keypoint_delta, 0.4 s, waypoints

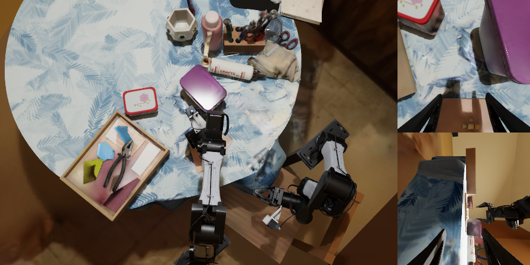R 211 1373 30, -96 9 26, -7 -100 6, 60. L -9 1307 262, -30 85 43, 84 1 55, 73. Camera 1387, -1 98 18, 100 1 0

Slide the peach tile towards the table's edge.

R500500499500497501500506501 L501505500500503493507502499
